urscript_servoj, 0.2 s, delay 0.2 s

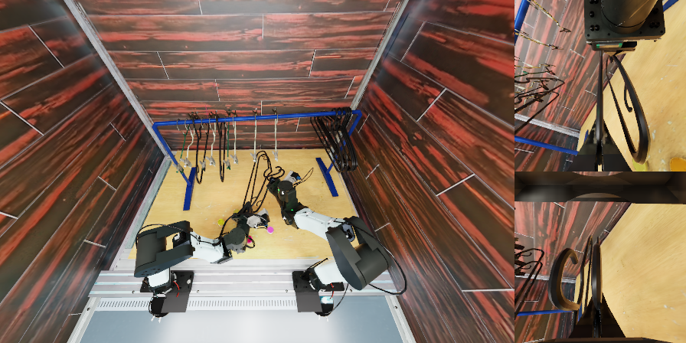R joints 26 87 36 34 10 65, 406 -135 161, 92 26 -29, -11 -53 -84, 4. L joints -70 110 38 72 -60 59, 276 -22 149, 98 -17 -1, -10 -50 -86, 2. Camera -47 -63 796, 62 0 -79, -1 -100 0
servoj([0.4559, 1.5200, 0.6349, 0.6003, 0.1771, 1.1268]) # right
rq_move(244) # right
servoj([-1.2195, 1.9184, 0.6633, 1.2532, -1.0435, 1.0290]) # left
rq_move(249) # left

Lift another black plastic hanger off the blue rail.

servoj([0.4314, 1.4099, 0.6155, 0.3913, 0.2391, 0.9824]) # right
rq_move(255) # right
servoj([-1.2190, 1.9185, 0.6598, 1.2543, -1.0435, 1.0279]) # left
rq_move(255) # left
